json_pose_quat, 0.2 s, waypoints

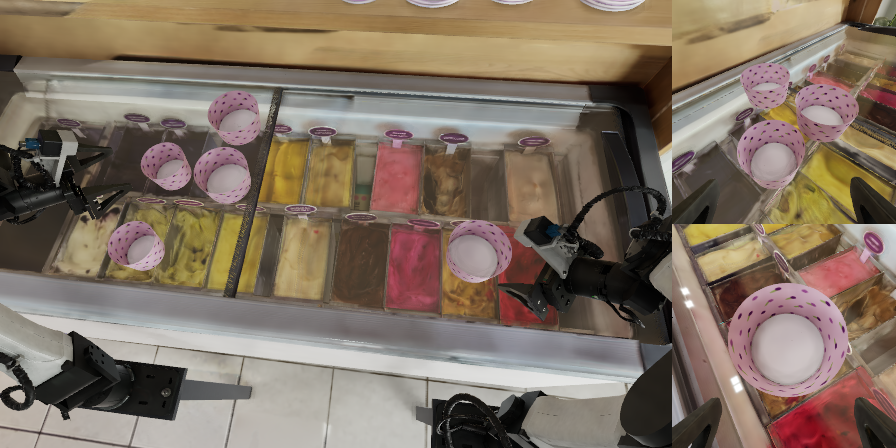R 261 -337 88, 35 61 -71, 86 -50 -1, 94. L 359 393 134, 62 -71 -33, -75 -66 1, 93. Camera 28 -88 730, 40 9 -91, 11 -99 -5
{"right": {"position": [0.261, -0.337, 0.088], "rotation": [0.193, -0.802, -0.460, -0.328], "gripper": 0.094}, "left": {"position": [0.359, 0.393, 0.134], "rotation": [0.243, 0.743, -0.335, 0.527], "gripper": 0.093}}

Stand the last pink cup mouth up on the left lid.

{"left": {"position": [0.360, 0.394, 0.139], "rotation": [0.239, 0.740, -0.337, 0.531], "gripper": 0.094}}
